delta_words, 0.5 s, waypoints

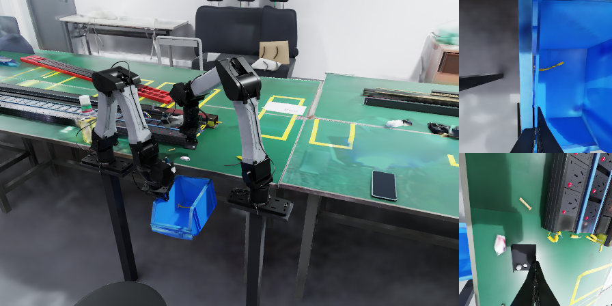R -155 616 1200, -9 92 38, 23 -35 91, 2. L -240 778 1018, 23 93 28, 93 -13 -34, 3. Camera 689, 0 50 87, 100 0 0

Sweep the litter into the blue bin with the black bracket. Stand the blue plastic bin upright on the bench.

R left 11 down 37 away 19 tipnear 1 tipright 1 close 2 L left 27 down 1 away 9 tipaway 0 close 3
